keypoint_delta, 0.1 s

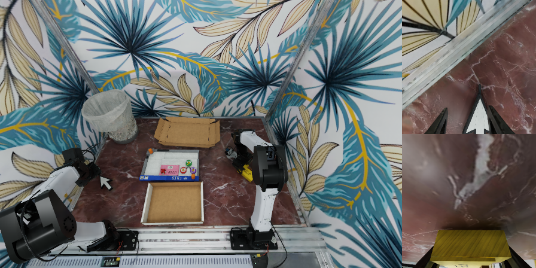R 255 777 373, 24 94 -24, 71 -1 70, 68. L -553 731 304, -35 89 28, 64 1 77, 46. Camera 798, 1 78 62, 100 -1 0

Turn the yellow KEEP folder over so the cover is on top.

R501502501503501506493500497 L500500500503500503497500496
